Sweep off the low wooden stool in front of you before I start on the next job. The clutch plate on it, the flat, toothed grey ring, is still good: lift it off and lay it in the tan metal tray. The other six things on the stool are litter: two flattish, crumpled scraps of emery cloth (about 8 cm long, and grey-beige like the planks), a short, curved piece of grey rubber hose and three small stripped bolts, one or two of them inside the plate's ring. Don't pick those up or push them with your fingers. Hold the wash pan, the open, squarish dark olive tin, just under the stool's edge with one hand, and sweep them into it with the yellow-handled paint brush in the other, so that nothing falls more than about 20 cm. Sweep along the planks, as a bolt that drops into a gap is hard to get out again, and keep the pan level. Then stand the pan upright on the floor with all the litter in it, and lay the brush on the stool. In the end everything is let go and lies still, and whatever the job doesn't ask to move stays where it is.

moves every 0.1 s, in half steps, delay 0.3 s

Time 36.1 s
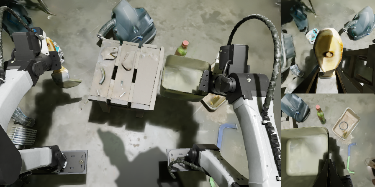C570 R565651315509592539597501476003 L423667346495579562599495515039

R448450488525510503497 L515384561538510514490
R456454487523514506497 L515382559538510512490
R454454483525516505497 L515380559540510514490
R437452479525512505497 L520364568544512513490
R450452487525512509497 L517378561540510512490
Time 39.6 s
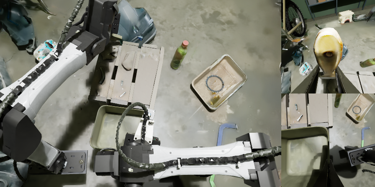C570 R510660270514588545597497477003 L476629372498546589599516494039

R491478511511500511497 L512454517517496492490
R491478511511500511497 L512454517517498492490
R493478511511500511497 L510458515515498492490
R493480511511500509497 L507468511513498494490
R495482509507500509497 L505480509509498495490
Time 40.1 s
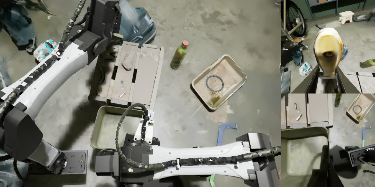C570 R510660270513588545597497477003 L477628372497545589599515495039

R497486506505500508497 L503490506506500497490
R496490502 L502498502
R496496500
R496498498
hold
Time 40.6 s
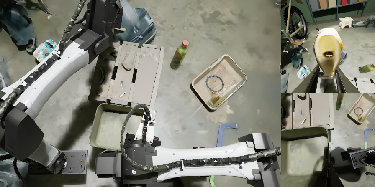C570 R509658271510587549597502477003 L478624374498539592599513497039

hold
hold
hold
hold
hold
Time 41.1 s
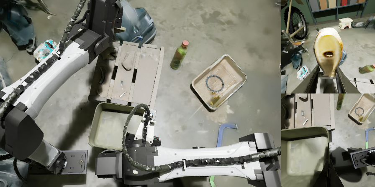C570 R509657272509586549597503477003 L478623374498538592599512497039

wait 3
R498528500
R496552500
R496582502
R498600502
R494600503
R489598505 L500504502504500500490
R485598506 L502510502508498497490
R487598506 L504512504513498494490
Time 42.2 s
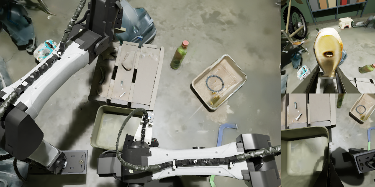C570 R509668271510586550597502477003 L478624374498539592599512497039

R479598514 L504520498512498497490
R474594523 L503526492510498497490
R476568523 L501512492510498497490
R466542534 L496506480508496497490
R453522545 L491498471508496497490
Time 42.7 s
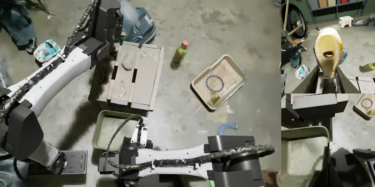C570 R506686272510586549597502477003 L478632373498539592599513497039

R443514551 L487504455504496500490
R435508547 L486510447500496502490
R437504535 L486510443496494502490
R445504530 L483512441494494503490
R468504522 L483512441494494503490
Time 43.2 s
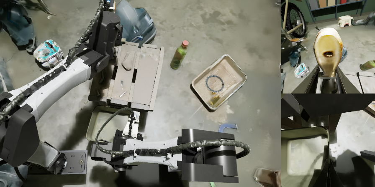C570 R498693279509587548597503475003 L478637368498538593599513496039

R490506515501498494497 L481514442492494503490
R505504511501498494497 L483514458492494503490
R509506509501498494497 L483514460492494505490
R511504509501498494497 L484514464492494505490
R511504509 L483514460492494505490
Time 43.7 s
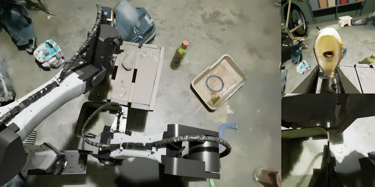C570 R488693282507587549597505477003 L477637358498537593599513497039

R509504509 L484514468492496505490
R509504505 L487514471492496505490
R506504501 L489512473494498505490
R506504499 L491510471494498505490
R504502500 L493510471494498503490
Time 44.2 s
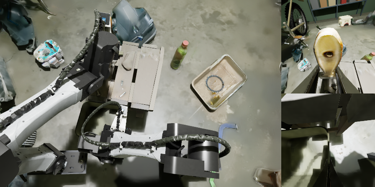C570 R488693283508587549597504477003 L476637353498538592599512497039

R504502500 L493508471494498503490
R504502500 L492510479494498503490
R504502500 L490508483494498503490
R504502500 L491508489496496504490
R504502500 L491508491496496504490
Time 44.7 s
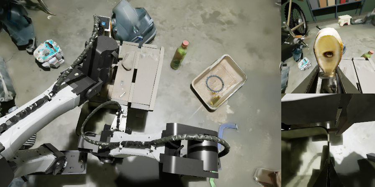C570 R489693284508587549597503478003 L476637350499538592599513496039

L491508491496496502490
L491508491496496502490
L493508491
L493508493
L496508496
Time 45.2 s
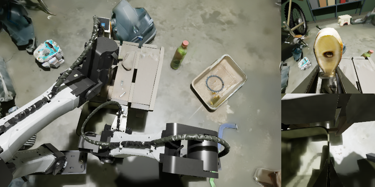C570 R489693283509587549597503478003 L476637349499539592599512496039

L496508498
L498506498
L498506498
L498506498
L498506500
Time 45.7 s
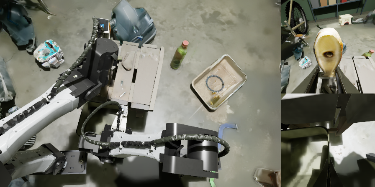C570 R489693283509587549597502478003 L475637348497539592599513497039

L498504500
L498504500
L498504500
L498504500
L498504500
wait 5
L492508479496498502490
L485514457492496505490
L481514442491496505490
L483512437491498505490
L485512439490498503490
L489512439492500501490
L491512439492500501490
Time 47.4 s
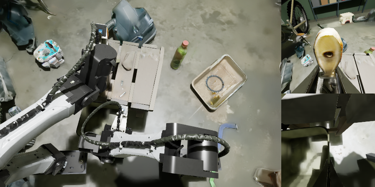C570 R489693283509587549597502478003 L473638342496541591599515498039

L491512439492500499490
L493512440492500499490
L494510442492500499490
L494510444494500499490
L492510447494500499490
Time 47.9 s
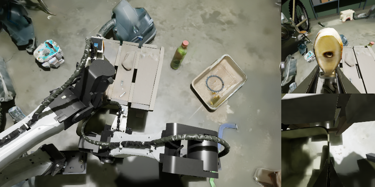C570 R489693283509587549597502478003 L470638331495543590599516498039

L492510449494498499490
L490510449494498499490
L490510449494498497490
L488510449494498497490
L488508447494498497490
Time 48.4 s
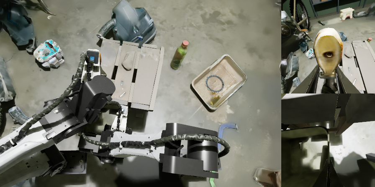C570 R489693283509587549598502478003 L469638320495544590598517497039

L488508449494498497490
L486508449494496497490
L486506449494496497490
L503500451495504494490
L519492456495510492490
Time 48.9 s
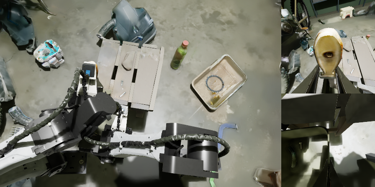C570 R489693283509587549598502478003 L467638310494545589598517497039

L522468481497510490490
L519450506497506488490
R506500499 L520430532499502488490
R514500496 L526414549501502488490
R516500496 L529420545505504489490
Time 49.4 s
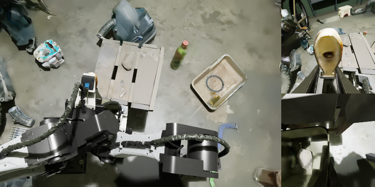C570 R489693283509587549598502478003 L467637303497546589598519493039

R514494496 L542434556507506489490
R510488497501502508497 L552446569509508487490
R506484497501502510497 L555448578508506485490
R506482497501502512497 L564448585512508483490
R506484497501502512497 L570446589516510478490
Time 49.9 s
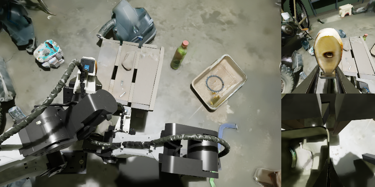C570 R494696283513586549598498478003 L468629310495549587598521494039

R508486497501502510497 L573448593518508478490
R510486497501502510497 L573448597518508478490
R508486497501502510497 L573444599520508478490
R510486497501502510497 L571440599520508478490
R508486497501502510497 L572440601522508477490
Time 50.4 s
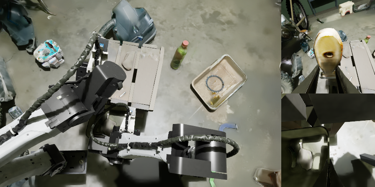C570 R498695282513586549598498478003 L474630324494551586597523494039

R510488497501502510497 L572440603522508477490
R509488495501502510497 L570442601522506477490
R509488495501502510497 L568442601522506477490
R508488495501502510497 L568440601522506477490
R508488495501500510497 L563440598522506479490
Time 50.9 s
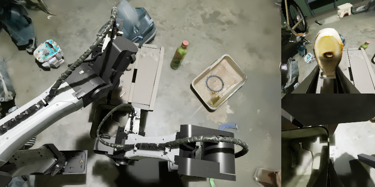C570 R502695282513586549598498478003 L483631341495550587597522492039

R508490497501500510497 L558440590522506479490
R508490497501502510497 L553442579520506482490
R504490498501502510497 L548444567520504482490
R500490496501500510497 L543444558520504482490
R496490496501500510497 L536446548518504482490
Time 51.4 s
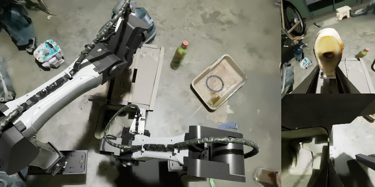C570 R507694281513586549597498478003 L491631356497548587597521492039

R496490496501500510497 L531448545518504482490
R496492498501502508497 L529446543518504482490
R498492498501502508497 L529448541518504482490
R498492498501502508497 L531448541518504482490
R500492496501500508497 L531450543518504482490
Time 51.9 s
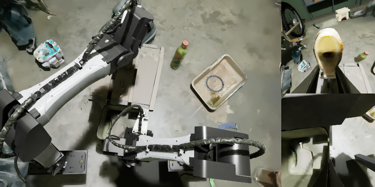C570 R509694281512586549597499478003 L495630362498548588597521491039

R498490496501500510497 L531448543518502482490
R494490499501502510497 L526448537518502482490
R490490499501502510497 L524448532518502482490
R490492499501502508497 L521450526518502482490
R490492499501502508497 L519450526518502484490
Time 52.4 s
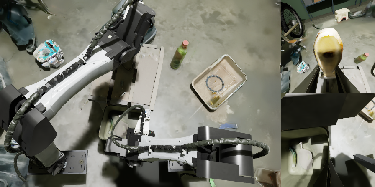C570 R511694281512586549597499478003 L496630365498547588597521491039

R490492499501502508497 L521450526518502482490
R490492499501500508497 L521450526518502482490
R492494499501500506497 L519454522516502484490
R494498499 L514464517513502487490
L509476511509502491490
L507488505506502495490
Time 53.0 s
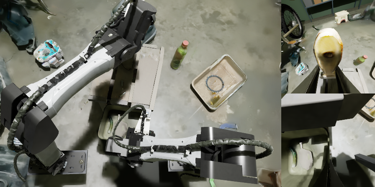C570 R510693281510587549597502477003 L498627367500545589598518491039

L504496504
L502502500
L500504498
L498504498
L498504498
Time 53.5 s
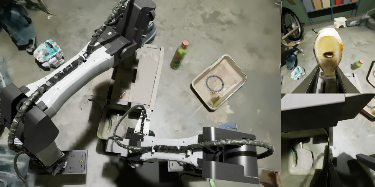C570 R509693281509587549597503477003 L499623369503540592599513491039

L500504498
L498504498
L498504498
L498504498
L498504498
L500512502508498495490
L503518506515498490490
L495542494513498492490
L490544481509496495490
L484530464508496497490
L480510450506494497490
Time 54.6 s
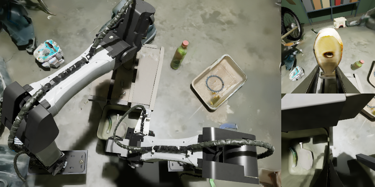C570 R509693281509587549597503477003 L499629369503539592599513491039

L476514432498494502490
L477516420492494505490
L476516412491494505490
L476516408491496505490
L474518408489496505490
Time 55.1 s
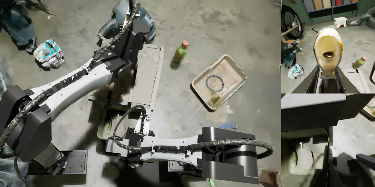C570 R509693281509587549597503477003 L497636363502537593599513493039

L472520409489496507490
L472520411489494507490
L470520411489494507490
L470520411489494507490
L466522411489494509490
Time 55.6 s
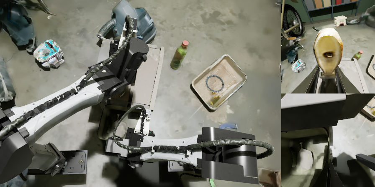C570 R509693281509587549597503477003 L495636348502538592599513492039

L466522411489494509490
L466522413489494509490
L467522419487496509490
L465522423487496511490
L464522428487496511490
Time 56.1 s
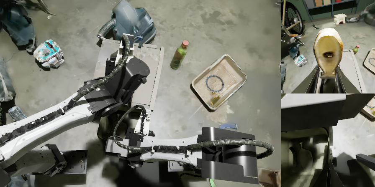C570 R509693281509587549597503477003 L493636333502541591599512492039

L464522428489494511490
L462522430489494511490
L460522430489494511490
L456520432489494511490
L456518432489494513490
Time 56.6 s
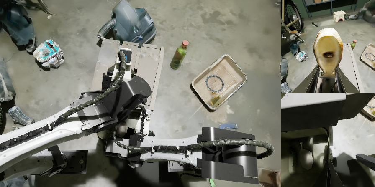C570 R509693281509587549597503477003 L492636321503544590599512491039

L456518432489494513490
L456516432489496513490
L473510437491502511490
L487502439493508509490
L491492469487506506490
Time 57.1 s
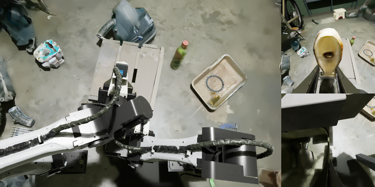C570 R509693281509587549597503477003 L490637310503547588599511491039

L486482500482500500490
L479474530471496493490
L477468549465496490490
L475478551465488492490
L479492545465484496490
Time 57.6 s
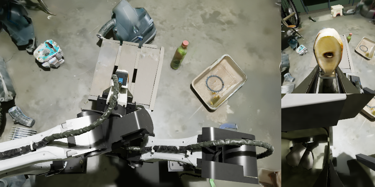C570 R509693281509587549597503477003 L490635304507552585599508487039

L476510535466476502490
L465518532466470504490
L457520527470464503490
L454518521472464503490
L457516513478470502490
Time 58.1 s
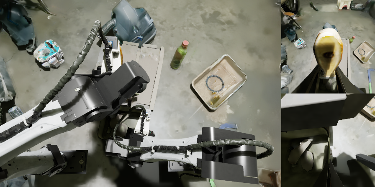C570 R509693281509587549597503477003 L487629318501566575600498500039

L460514506480474502490
L464510502482478504490
L470508501484480504490
L472508501487482506490
L475508495489488505490
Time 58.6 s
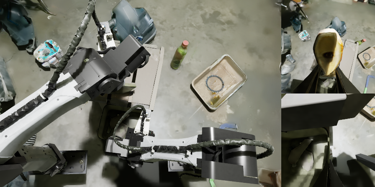C570 R509693281509587549597503477003 L482632325489575565598497519039

L475506495491488505490
L473504497491486505490
L474504501489484505490
L475504497491488505490
L479506490491492507490
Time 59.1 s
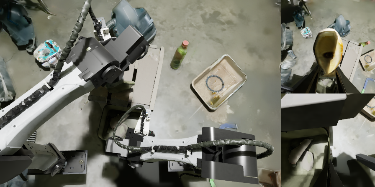C570 R509693281509587549597503477003 L480632327485578560596498527039

L482504484493494507490
L482502486495496507490
L484502486495496507490
L485500488495496507490
L487500489494496505490
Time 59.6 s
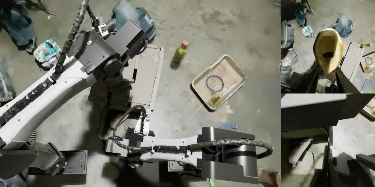C570 R509693281509587549597503477003 L479633329483580558595498531039

L489500493
L494502497
L496502498
hold
hold
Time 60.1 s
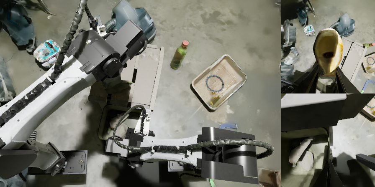C570 R509693281509587549597503477003 L477633327480581556594500533039

hold
hold
R498502486500504502497 L500506502496496496490
R499504470500506502497 L502514504489492493490
R493512458500506504497 L502526504478484486490
R491518457498506504497 L506536499470480481490
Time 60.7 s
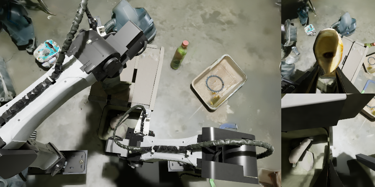C570 R509693281509587549597503477003 L477633327480581555594501533039

R488534465499506506497 L508544495463476478490
R485548473499506508497 L509548489459474476490
R484562480497506508497 L508550485457474475490
R486568485497506508497 L508550483457472473490
R487572489497506508497 L510548481457472473490
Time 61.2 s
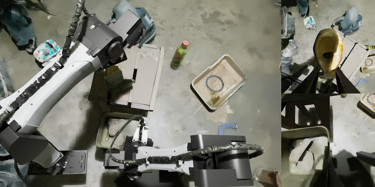C570 R508697273508586550598503479003 L477638330481588542589498545039

R485574492497506510497 L514544482455472471490
R487578493497504510497 L520546482455474471490
R487578493497504510497 L520548482456474469490
R487578495499504510497 L524552481456476465490
R487578495499504508497 L528552483458476462490
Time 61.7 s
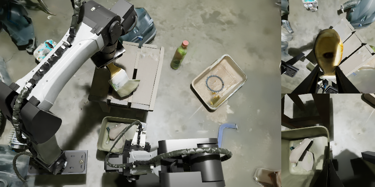C570 R507711272508586550598503479003 L477646332489598518579498562039

R489576495499504508497 L533554488459476458490
R492574497499504506497 L539554492463478458490
R490564497499504506497 L542552493465478458490
R488556497499504506497 L541550491465480460490
R486536498499504508497 L537536488474486469490
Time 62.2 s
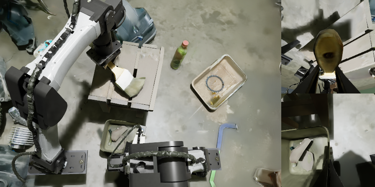C570 R509726271509586550598502479003 L479656333506600496567499574039

R490530497499504506497 L533530486477488472490
R494528499498504504497 L531524487479490474490
R498530498 L525528487481492478490
R502530498 L519532486482494484490
R502524498 L516530482485496488490
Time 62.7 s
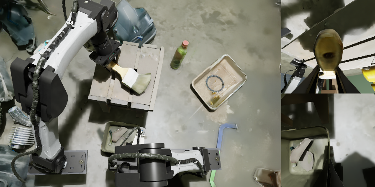C570 R508735271508586550598503479003 L482663335524596485558498581039

R502522498 L516526482487498489490
R502520498 L514524482489498491490
R506520497 L514526482489500491490
R510520499500504496497 L512524483489500493490
R512516499499502494497 L512520483491500493490
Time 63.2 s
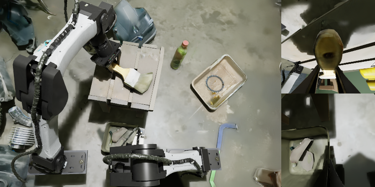C570 R508740271508586550598504479003 L483667335529594482556499583039

R514512498499502494497 L510516483491500493490
R516508498499500492497 L510514483491500495490
R518508498499500492497 L508510483491500495490
R518508498499500492497 L508510485491500495490
R518508500499500492497 L508510485491500495490
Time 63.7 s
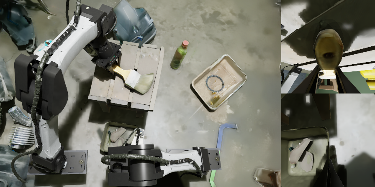C570 R506741271506587550597506477003 L484670335530594482555498583039

R518506500499500492497 L506508485492500497490
R518504500497500492497 L505506489494500499490
R516504500497500492497 L503504492
R516504500497500492497 L501504494
R516504498497500492497 L500502496
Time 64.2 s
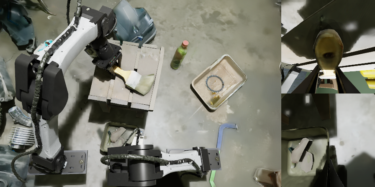C570 R506742271506586550597506477003 L485670334532593480555499583039

R516504498497500492497 L498502496
R516504496497498494497 L498502496
R516504498497500494497
R516504498497500494497
R512504499
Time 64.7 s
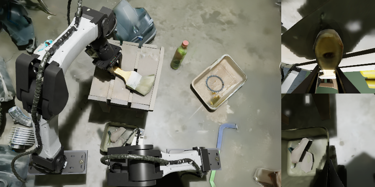C570 R506742271507586550597506477003 L485671334533592479555500584039

R512504497
R512504497
R514504496497500494497
R516504498497500494497
R514504498497500494539 L498498498500500500527
R514504498497500494539 L498498498500500500527
R510502497498500496527 L498498498500500500524
R494496497
R486494498499500506500 L502496504
R484494498499500506500 L502496504
R484494498499500506500 L500496504
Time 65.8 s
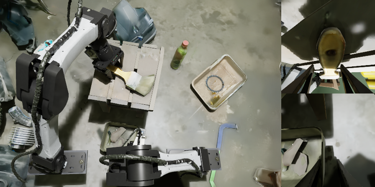C570 R510743271511586550597501477041 L485671333532592478555501584064

R484472500501500506500 L500474504504500504500
R484450500 L500450504507500507500
R486418500 L489416495514502515500
R494400501 L478394484517504522500
R506398501 L462398462519506528500
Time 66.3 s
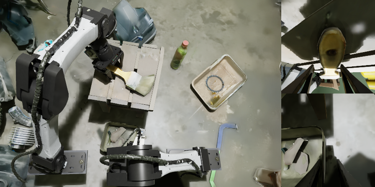C570 R509742271510587549597502477041 L485670333531592478555501584064

R510404503501500494500 L448398449521508530500
R519422504501500490500 L442416448521506528500
R525436503501500488500 L445436454517506526500
R524462501501500488500 L460466470510504519500
R520482502501500490500 L478484484506502513500
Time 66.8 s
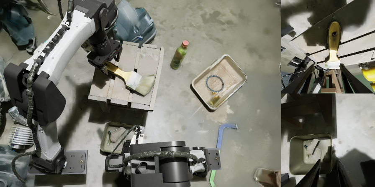C570 R505723271505587549597508477041 L481655330520597487557500582064

R514494500501500494500 L489492489503502508500
R508498501 L493492491
R504498502 L495490491
L495490491
L497488490
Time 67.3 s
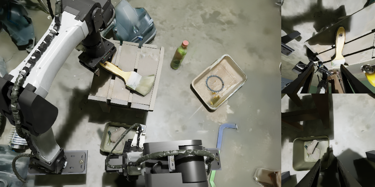C570 R507717271508587549597503477041 L475650326511599491559500581064

L497490492
L497492494
L498498496
L498500496
L498500496
